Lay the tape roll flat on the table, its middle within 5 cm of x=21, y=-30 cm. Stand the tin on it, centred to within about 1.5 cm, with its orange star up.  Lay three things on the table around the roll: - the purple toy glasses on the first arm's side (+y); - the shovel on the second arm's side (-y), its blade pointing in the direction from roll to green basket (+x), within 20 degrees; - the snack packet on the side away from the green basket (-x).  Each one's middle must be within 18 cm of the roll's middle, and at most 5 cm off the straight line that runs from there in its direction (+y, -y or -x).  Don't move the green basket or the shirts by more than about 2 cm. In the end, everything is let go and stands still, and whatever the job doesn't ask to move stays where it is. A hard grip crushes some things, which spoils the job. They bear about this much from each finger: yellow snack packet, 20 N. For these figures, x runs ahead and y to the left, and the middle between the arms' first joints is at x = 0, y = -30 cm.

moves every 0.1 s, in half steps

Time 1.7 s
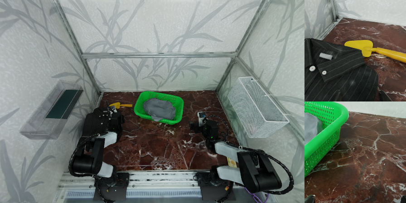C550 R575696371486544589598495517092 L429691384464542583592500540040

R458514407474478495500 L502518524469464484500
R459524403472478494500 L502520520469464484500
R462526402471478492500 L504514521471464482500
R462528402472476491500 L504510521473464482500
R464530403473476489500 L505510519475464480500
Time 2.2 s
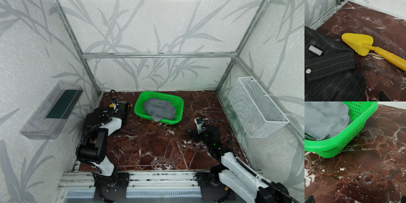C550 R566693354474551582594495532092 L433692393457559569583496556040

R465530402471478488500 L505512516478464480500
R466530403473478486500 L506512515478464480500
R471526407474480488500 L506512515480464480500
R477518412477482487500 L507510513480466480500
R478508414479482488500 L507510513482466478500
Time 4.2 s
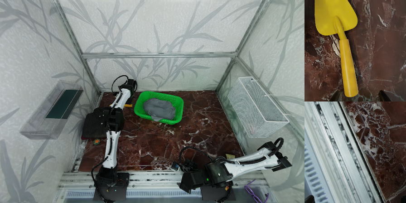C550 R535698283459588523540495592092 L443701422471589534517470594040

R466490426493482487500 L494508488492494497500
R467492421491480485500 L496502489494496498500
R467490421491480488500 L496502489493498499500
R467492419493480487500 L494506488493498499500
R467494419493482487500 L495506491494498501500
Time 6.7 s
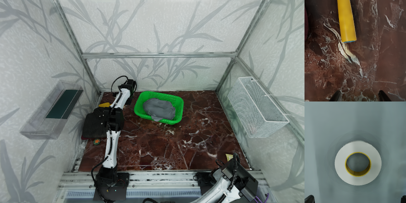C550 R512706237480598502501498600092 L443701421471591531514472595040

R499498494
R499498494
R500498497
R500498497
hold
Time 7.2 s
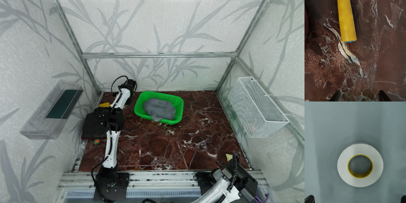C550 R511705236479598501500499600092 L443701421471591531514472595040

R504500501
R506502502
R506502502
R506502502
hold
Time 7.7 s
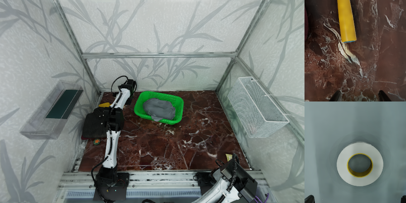C550 R511705236481598502499498600092 L443701421471591531514472595040

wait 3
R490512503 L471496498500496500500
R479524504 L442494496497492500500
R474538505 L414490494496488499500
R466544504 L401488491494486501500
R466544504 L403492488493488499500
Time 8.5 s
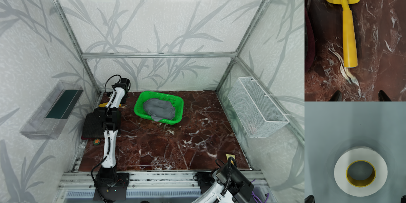C550 R510710236483598503498497600092 L431699422469590530507470595040

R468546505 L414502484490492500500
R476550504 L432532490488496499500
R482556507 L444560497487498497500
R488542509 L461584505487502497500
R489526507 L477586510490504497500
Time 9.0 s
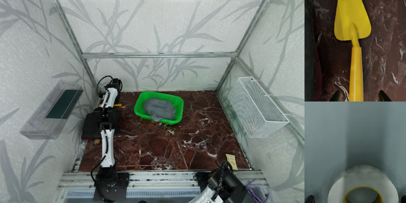C550 R506719236482598503498497600092 L415703422466591525500473596040

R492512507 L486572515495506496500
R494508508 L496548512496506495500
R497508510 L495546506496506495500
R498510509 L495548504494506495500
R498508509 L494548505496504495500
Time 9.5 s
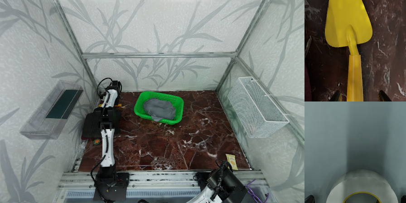C550 R506719236481598502498498600092 L413709424466590526501473596040

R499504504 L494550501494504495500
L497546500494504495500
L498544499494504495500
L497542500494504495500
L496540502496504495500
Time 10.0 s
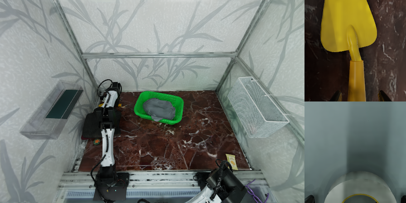C550 R505720236481598502499498600092 L412714425465590525501474596040

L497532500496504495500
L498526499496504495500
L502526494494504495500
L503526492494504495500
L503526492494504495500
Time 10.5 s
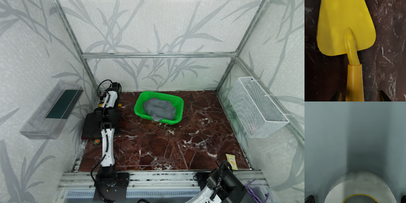C550 R505720236481598502499498600092 L411715426465590526501473596040

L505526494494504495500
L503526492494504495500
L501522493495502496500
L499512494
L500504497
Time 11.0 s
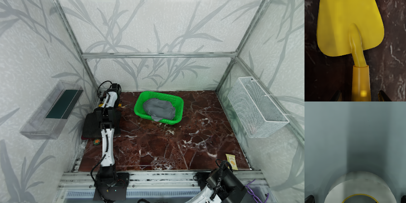C550 R505720236481598502499498600092 L411718425468592524502475597040

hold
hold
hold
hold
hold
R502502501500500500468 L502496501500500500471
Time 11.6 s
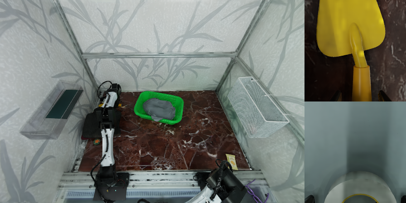C550 R505720236481598502499498600085 L411718425468592524502475597033

R502502501500500500468 L502498501500500500471
R502500501500500500483 L500498500500500500485
R500500500500500500490 L500496500500500500490
R500500500500500500490 L500496500500500500490
R500500500500500500490 L500496500500500500490
R500470500 L512480501
R500442503 L522462502
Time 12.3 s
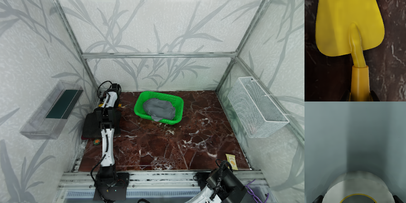C550 R506720237482598502499497600071 L411717425468592524502476597021

R501420518500504500490 L539454502509500502490
R497402533499508504490 L552456502518498503490
R493410555497514508490 L561452499522498504490
R495432572498518506490 L558416517534498506490
R499456583499520504490 L533396526534496506490
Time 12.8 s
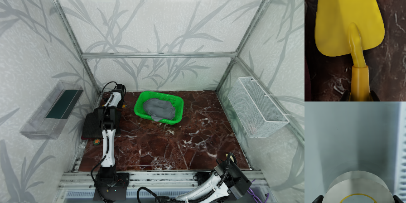C550 R505709245482598504506498600071 L421717422469592525504475597021

R508476587500520503490 L508382526531494506490
R511482587500518503490 L495378519524494506490
R506480583499518504490 L490376513518494506490
R500476581498518506490 L495372504515496507490
R499476580498518506490 L501374493512498507490
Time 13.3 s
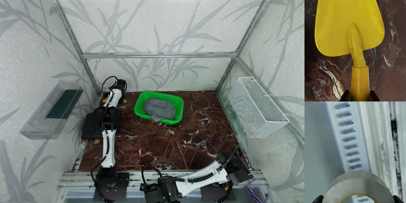C550 R507709266485599507524496597071 L424703425469589534505466594021

R499478580499516507490 L510384480508502506490
R499478580499516507490 L517386475508504506490
R499478580499516507490 L522388472509508505490
R496478580498516509490 L532390469511510506490
R496478580498516509490 L538400464511514506490
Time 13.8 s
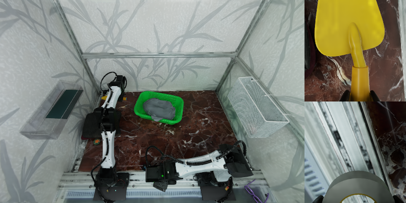C550 R509709284487599509538496592071 L428690421470588536509465593021

R496480580500516510490 L542418456506516505490
R493480581501514508490 L544436453505518506490
R493480581501514508490 L543444455506520505490
R492478582501516508490 L544450456508522503490
R488478584501516508490 L545450462512522501490
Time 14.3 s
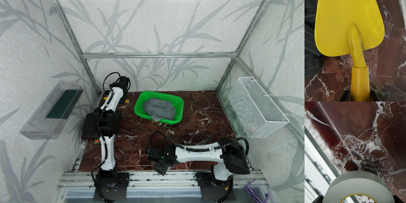C550 R511709300489599511550496587071 L435685411472589535519470593021

R482478585503516510490 L547452466514522501490
R481480587503516510490 L550456465516524499490
R482482585502516507490 L551460464514524498490
R483482588502516507490 L551460464514524498490
R481488589502516507490 L550462465514524498490
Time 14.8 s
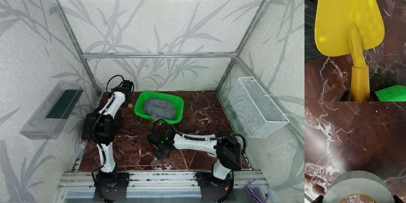C550 R511708318489599513562497578071 L444683401477589538532470590021

R485494587502516507490 L550464465514524498490
R486494557502508507490 L536466480512518497490
R481508544502504507490 L533466483512516497490
R477516536504502508490 L532468485512516497490
R476524537504504508490 L533472477511516499490
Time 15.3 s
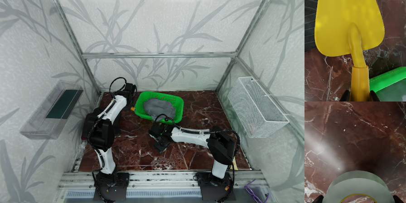C550 R512713330491599512569497573071 L451683394482590541543470585021

R480514530504504508490 L527468485511512499490
R481512521505502509490 L525468491512510497490
R481512511504500508490 L521470493512508497490
R485520506504500505490 L520474490510508497490
R487520507 L521472493510508497490
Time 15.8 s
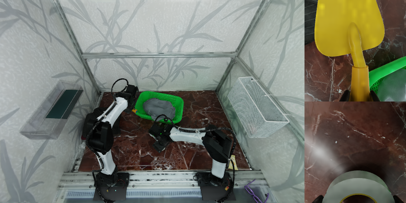C550 R511717332490599514570498571071 L455682391483589542547470583021

R488516506 L519472495510508497490
R487514507 L516472492510506497490
R487512507504500505490 L516472489510506497490
R488514506 L516474489510506497490
R489510507 L513474493510506497490
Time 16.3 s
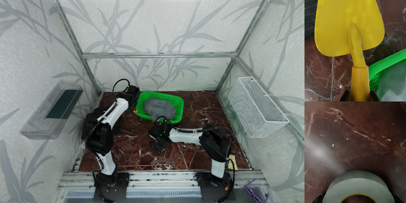C550 R511721333489598514570498571071 L457682389485590542550470582021

R489504507 L510474497510504497490
R492504504 L507474501511504496490
R495504504 L506474502511502496490
R495502504 L506474502511502496490
R496502502 L508474503511502499490
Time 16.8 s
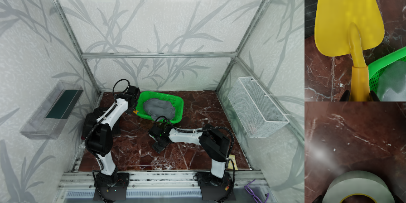C550 R510721333488598515570498571071 L458681388486589543550469581021

L505476504510502497490
L505484504507502498490
L500496503
hold
hold
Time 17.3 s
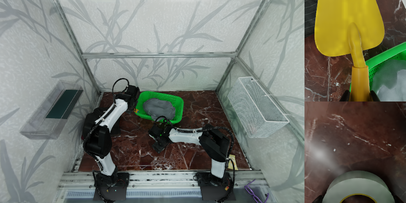C550 R510721333488598515570498571071 L458679389487588546551466579021

hold
hold
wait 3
R499502502500500500522
R499502502500500500522
R499500502500500500515
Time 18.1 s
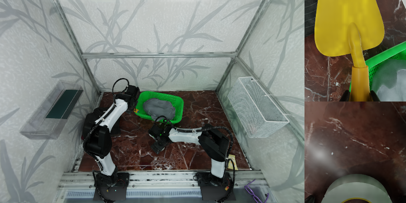C550 R510721334487598515571498571091 L458679389487588546551465579021

hold
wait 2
R502470497 L519500485499506502490
R502440497 L539500469499512502490
R505414496 L553500455499518502490
R506392499502500504500 L556496450499520502490
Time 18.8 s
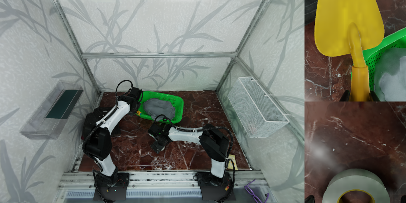C550 R510719334490599514571498571092 L464680385490588546555467576021

R525384494505504506500 L552492452500518500490
R545384492505506506500 L550494455499518502490
R567406489505510506500 L551498451499518502490
R584430487504512505500 L551500451496518502490
R599458483502514501500 L548502448496516502490
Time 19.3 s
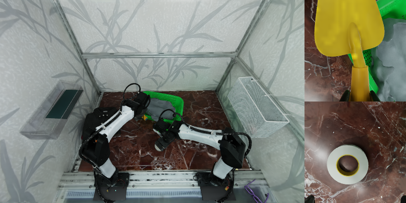C550 R516703333486598517573499569092 L476678376497588547566466567021

R602474480502516501500 L548500448496516502490
R596478481502516504500 L547504446495516504490
R592480483505516506500 L544502446495516504490
R589478486505516506500 L544504446495514504490
R588480485507514508500 L542504446495514504490
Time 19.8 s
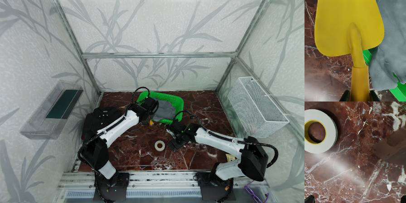C550 R536701330488598518580499560092 L489678367504588547575467557021

R588482485505514506500 L542504446495514504490
R589486480506514505500 L542504446496512505490
R586486481505514504500 L542504446496512505490
R587490479505514504500 L540504448495512506490
R588490477505514504500 L538502451497512508490
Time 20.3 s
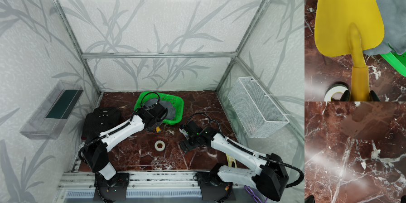C550 R555700328489596524588498548092 L502678355511589544584468545021

R590492476503514502500 L538502454498512506490
R588494475504512501500 L542500456498512506490
R586496473503512500500 L545498459498512506490
R585498472501512498500 L548498461499512507490
R583498471501512498500 L549502462499512507490
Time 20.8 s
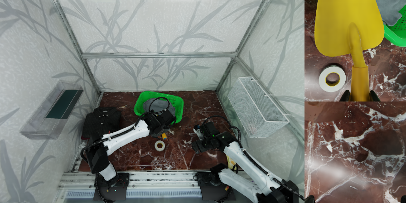C550 R574699326493596529594497534092 L513678344516590541589469533021

R582498470501512498500 L548506461498512509490
R580500468502512497500 L547506463498512509490
R577500469501510496500 L547504463499512507490
R575500472501510496500 L547504463501512508490
R572500472501510496500 L548506461500512510490
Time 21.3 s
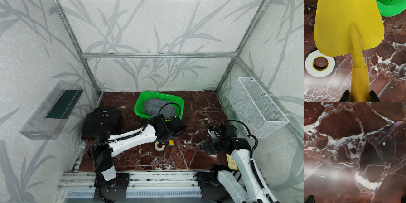C550 R593698323501595531599494515092 L525678335521590537593470521021

R570500471501508496500 L549508462500512510490
R566500467501508496500 L548516464500512510490
R565500465501508496500 L544522463501512508490
R559500460498506496500 L540536468501510508490
R557498456497508498500 L540546471501510508490
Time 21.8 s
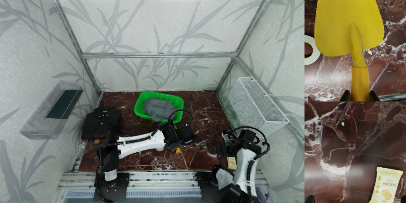C550 R610699316510596527600490498092 L534681325522591534596473510021

R550496448494508501500 L542556479502508504490
R547492446495508504500 L539562482502508504490
R527486465 L525550491503504502490
R520486470499498504500 L516554495502502504490
R514490473499498504500 L512554497504502505490
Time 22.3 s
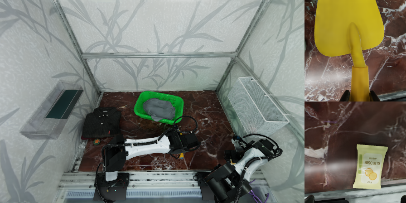C550 R620701306509598520599493488092 L540688321525591533596472505021

R517492465498504506500 L512558497502502507490
R510492477499502504500 L510550497502502507490
R506498489500500503500 L504546501502500507490
R504502495 L502542504
R505504496503500500500 L500544503502500507490
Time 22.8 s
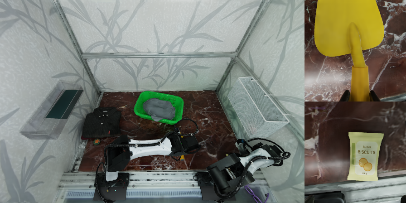C550 R622703302504599516599498485092 L542693320525591532596472504021

R505506496503502500500 L499544502502500507490
R502510497 L499542502502500507490
R500512497502502501500 L499540502502500507490
R498514496500504503500 L499540502502500507490
R498512496 L499538502502500507490
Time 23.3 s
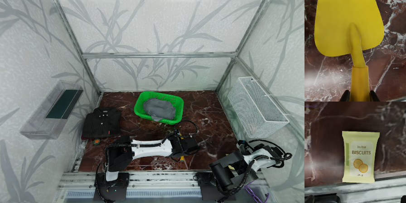C550 R624705301504599516599499484092 L542697320526591532596472503021

R497506498 L496534502501500508490
R494502498 L496528502501500508490
R491500498 L496526502501500508490
R490500497 L494524501501500508490
R490500497 L494524501501498508490
